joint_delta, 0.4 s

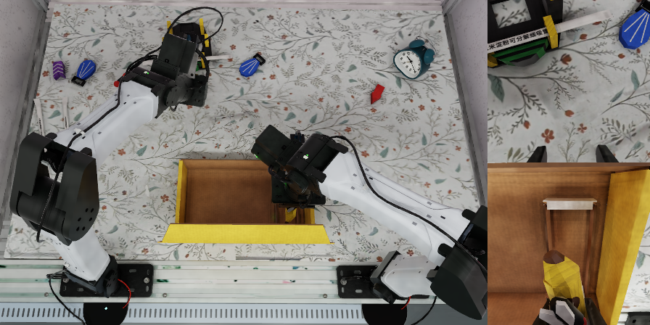R joints 49 90 68 -68 -2 51, 169 -98 97, -1 0 -100, -2 -100 0, 24. L joints -23 110 78 -28 -1 -10, 437 124 89, 50 -18 -85, -23 -97 7, 36. Camera -6 11 867, 31 -1 -95, 1 -100 1

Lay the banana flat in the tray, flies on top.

R494530466552485493496
